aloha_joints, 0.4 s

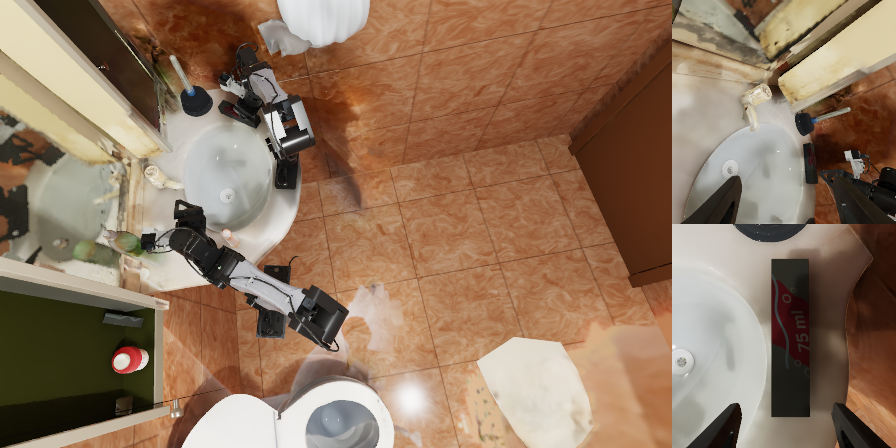R joints -62 52 32 -47 -15 -35, 137 -383 80, 41 -20 -89, -41 -91 1, 65. L joints -27 39 23 0 21 -53, 232 50 202, 63 -72 -28, -23 -53 82, 68. Camera -188 382 1058, 2 -35 -94, -100 -4 0
[-0.468, 0.677, 0.394, -0.009, 0.374, -0.920, 0.74, -1.090, 0.908, 0.562, -0.825, -0.268, -0.611, 0.70]

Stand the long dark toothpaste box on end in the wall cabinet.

[-0.487, 0.662, 0.439, -0.069, 0.373, -0.945, 0.72, -1.132, 0.926, 0.511, -0.750, -0.320, -0.644, 0.69]
